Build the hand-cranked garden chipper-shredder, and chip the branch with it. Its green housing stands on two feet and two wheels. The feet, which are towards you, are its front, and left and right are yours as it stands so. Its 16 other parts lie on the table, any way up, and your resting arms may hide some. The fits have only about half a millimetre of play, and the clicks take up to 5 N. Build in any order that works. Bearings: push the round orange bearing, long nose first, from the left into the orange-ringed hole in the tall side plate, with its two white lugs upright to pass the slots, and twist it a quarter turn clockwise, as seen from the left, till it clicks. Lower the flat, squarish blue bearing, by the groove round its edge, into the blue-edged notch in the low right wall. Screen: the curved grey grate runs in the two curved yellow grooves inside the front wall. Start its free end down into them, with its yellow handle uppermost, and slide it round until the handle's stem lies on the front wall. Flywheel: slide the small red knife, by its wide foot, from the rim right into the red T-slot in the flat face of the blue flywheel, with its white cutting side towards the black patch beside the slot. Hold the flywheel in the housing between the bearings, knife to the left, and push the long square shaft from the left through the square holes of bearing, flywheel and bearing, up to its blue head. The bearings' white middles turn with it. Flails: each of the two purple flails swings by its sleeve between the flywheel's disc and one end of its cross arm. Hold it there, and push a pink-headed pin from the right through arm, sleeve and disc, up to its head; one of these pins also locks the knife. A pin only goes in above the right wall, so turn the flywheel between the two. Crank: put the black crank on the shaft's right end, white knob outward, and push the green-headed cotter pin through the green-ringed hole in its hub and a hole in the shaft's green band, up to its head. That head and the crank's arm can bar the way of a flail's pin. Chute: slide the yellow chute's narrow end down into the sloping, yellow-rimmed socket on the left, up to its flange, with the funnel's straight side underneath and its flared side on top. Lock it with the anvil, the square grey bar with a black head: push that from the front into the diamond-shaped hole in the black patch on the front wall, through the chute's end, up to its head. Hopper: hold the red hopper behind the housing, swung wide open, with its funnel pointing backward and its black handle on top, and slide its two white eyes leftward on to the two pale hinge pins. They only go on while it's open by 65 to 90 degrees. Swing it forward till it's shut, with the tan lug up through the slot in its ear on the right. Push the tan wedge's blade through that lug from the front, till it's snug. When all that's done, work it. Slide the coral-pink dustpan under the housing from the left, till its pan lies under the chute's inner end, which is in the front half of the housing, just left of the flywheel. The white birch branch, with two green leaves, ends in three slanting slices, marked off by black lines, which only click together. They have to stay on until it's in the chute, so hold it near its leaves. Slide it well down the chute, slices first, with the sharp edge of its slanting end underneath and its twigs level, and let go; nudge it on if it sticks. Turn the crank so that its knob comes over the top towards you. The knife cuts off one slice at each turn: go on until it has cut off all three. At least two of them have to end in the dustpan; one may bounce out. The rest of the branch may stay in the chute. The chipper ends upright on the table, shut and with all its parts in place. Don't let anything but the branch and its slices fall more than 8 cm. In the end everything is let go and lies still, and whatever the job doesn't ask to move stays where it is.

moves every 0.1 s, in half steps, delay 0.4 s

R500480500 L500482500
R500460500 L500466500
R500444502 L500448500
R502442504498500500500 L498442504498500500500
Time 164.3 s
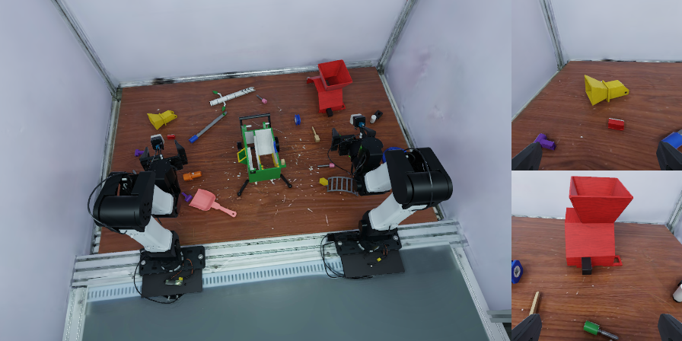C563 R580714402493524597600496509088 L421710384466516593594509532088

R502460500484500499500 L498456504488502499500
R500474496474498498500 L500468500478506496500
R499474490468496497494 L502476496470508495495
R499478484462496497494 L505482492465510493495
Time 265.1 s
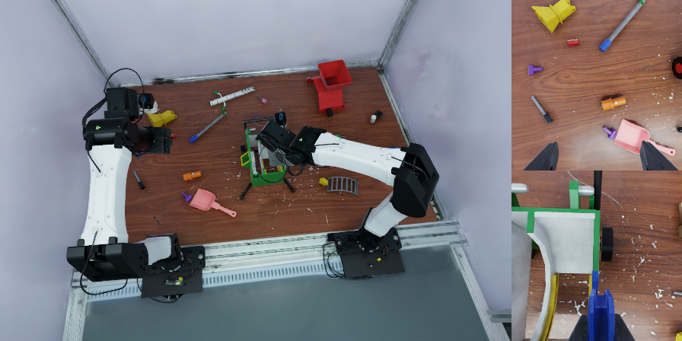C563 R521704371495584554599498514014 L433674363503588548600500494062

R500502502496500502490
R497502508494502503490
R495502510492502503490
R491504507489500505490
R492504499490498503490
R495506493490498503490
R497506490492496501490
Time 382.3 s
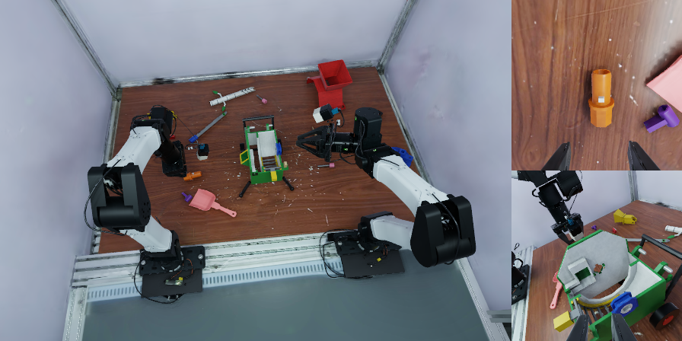C563 R531684368405523523529531590016 L440720366513599506521504402043

L497512492491500505500
L497512492493500505500
L497510492493500505500
L497510492493500505500
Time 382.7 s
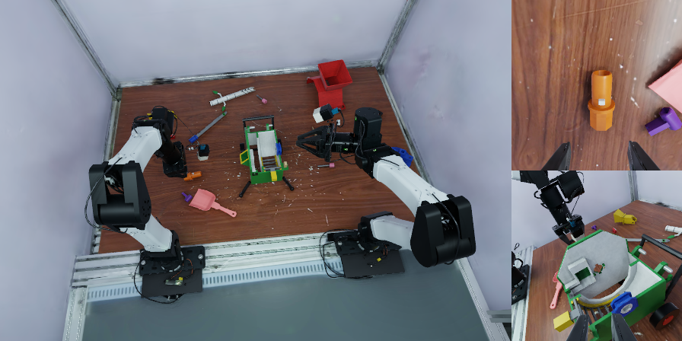C563 R531684368405523523529531590016 L440722366512599505522503402043

L497508494493500505500
L496506496494500503500
L498502498
hold
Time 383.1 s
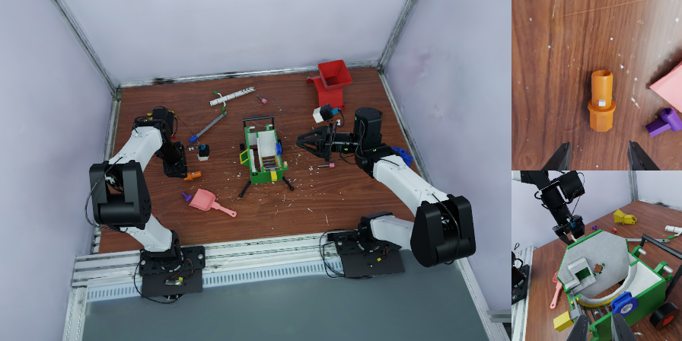C563 R531684368405523523529531590016 L440723366511599505522502402043

L500496500
L500494500
L500494502
L500494504
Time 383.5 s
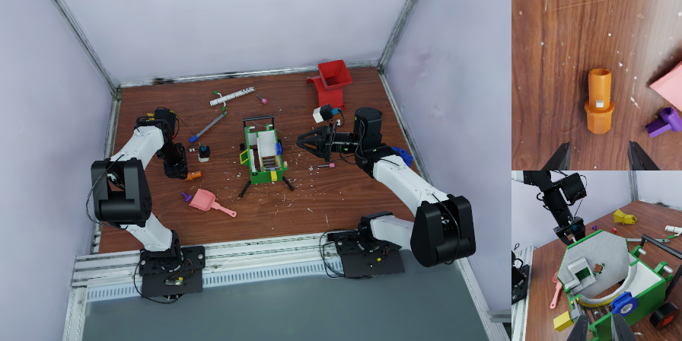C563 R531684368405523523529531590016 L439724365510599502522500402043

L500496504
hold
hold
hold
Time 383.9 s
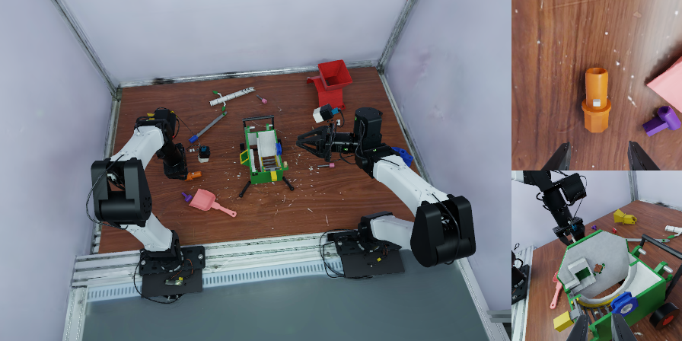C563 R531684368405523523529531590016 L439724365510600502522500402043

L502508498510500501500
L505516494518498504500
L505528494530498507500
L506528501537496509500
L503524516537496507500
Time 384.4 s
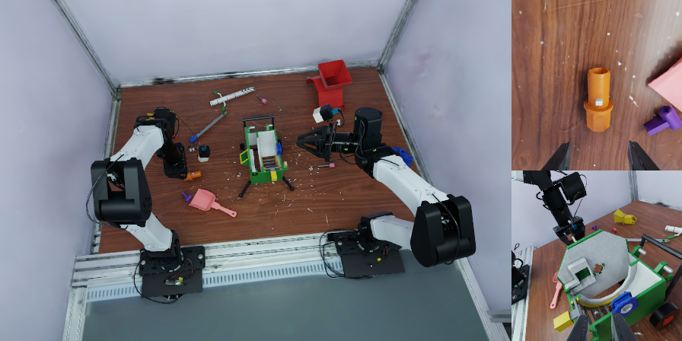C563 R531684368405523523529531590016 L439724365510599502522500402043

L499518530532494507500
L497512534524496504500
L497510528518496502500
L498514518512498501500
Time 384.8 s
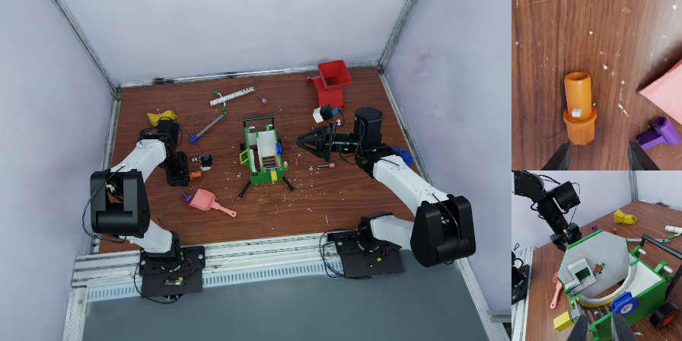C563 R531684368405523523529531590016 L441729360507599512521510403043

L499520512508498501500
L499522510506498501500
L499524508
L500518504
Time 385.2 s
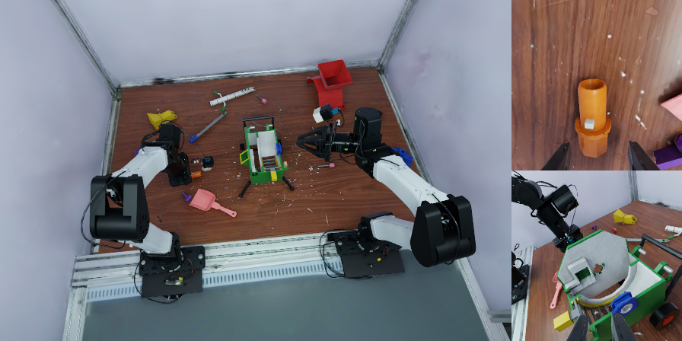C563 R531684368405523523529531590016 L440731364505598520522519404043

L500514502
L500510502
L500510500
L500510500
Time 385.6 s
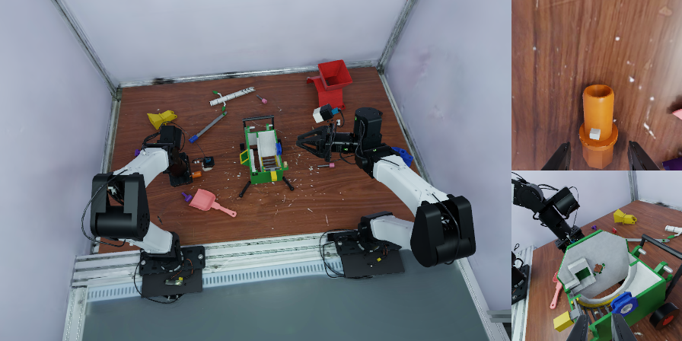C563 R531684368405523523529531590016 L440733365505598522522520405043

L500510498
L500508498
L500506500
hold
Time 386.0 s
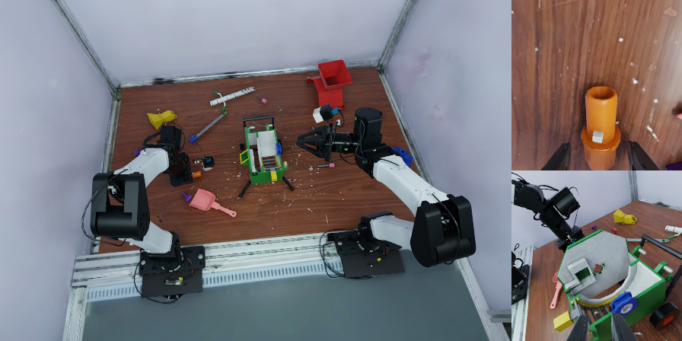C563 R531684368405523523529531590016 L440733366505597522523521405043

hold
hold
L500500498500500500460
L500500498500500500460
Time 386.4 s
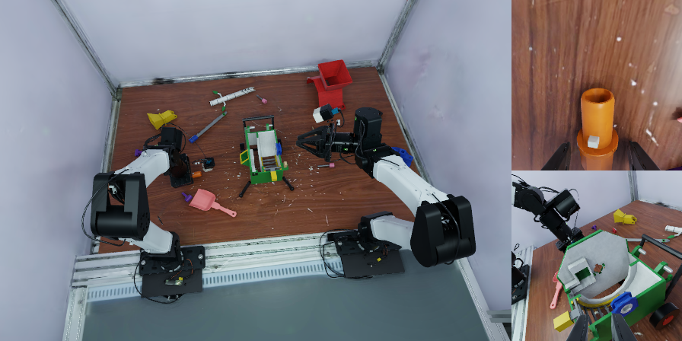C563 R531684368405523523529531590016 L440734365505597523523521405043

L500500498498500500476
L500500498498500500476
L500500498498500500476
hold
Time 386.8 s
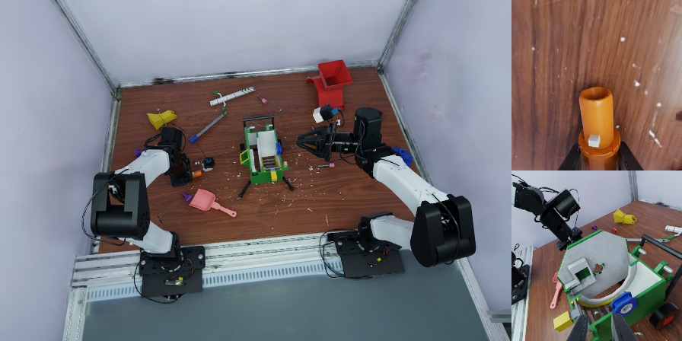C563 R531684368405523523529531590016 L440734366505597523523522405025

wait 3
L500478498
L500456498
L498448500496494496490
L495448506499486492490
L492452501493476485490
L492454497488468479490
L486454495484462474490
